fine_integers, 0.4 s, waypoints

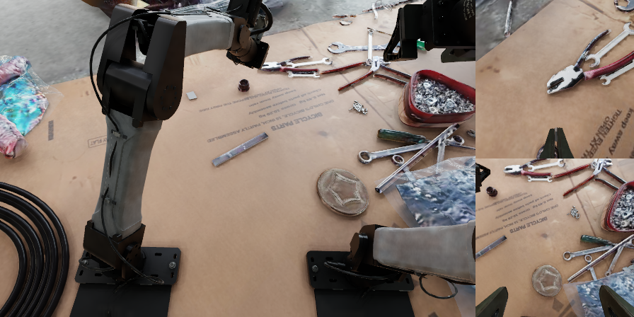R 270 -265 307, 48 2 -88, 3 -100 -1, 92. L 557 -27 87, 62 -30 -72, -46 -89 -2, 4. Camera -78 11 549, 53 1 -85, 2 -100 0
26994,-26502,30739,-30276,-412,-7721,9220,55662,-2663,8676,26988,-6668,10874,418

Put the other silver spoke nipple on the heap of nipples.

26989,-26500,30766,-30273,-413,-7737,9220,51374,-18881,9320,24334,-8765,12010,0
